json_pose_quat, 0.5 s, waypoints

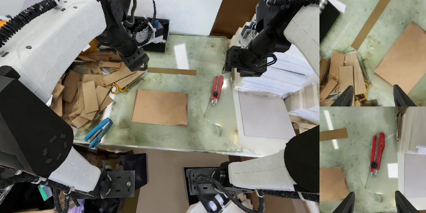R 340 -253 169, 20 -1 -98, -21 -98 -3, 59. L 388 63 174, 21 -30 -93, -87 -48 -5, 56. Camera 52 8 569, 39 -2 -92, -3 -100 0
{"right": {"position": [0.340, -0.253, 0.169], "rotation": [0.005, -0.990, 0.104, -0.098], "gripper": 0.059}, "left": {"position": [0.388, 0.063, 0.174], "rotation": [0.073, 0.844, -0.503, 0.170], "gripper": 0.056}}

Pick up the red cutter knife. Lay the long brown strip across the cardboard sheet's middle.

{"right": {"position": [0.357, -0.258, 0.083], "rotation": [0.000, -0.989, 0.148, -0.005], "gripper": 0.058}, "left": {"position": [0.455, -0.020, 0.090], "rotation": [0.121, 0.699, -0.694, 0.124], "gripper": 0.055}}
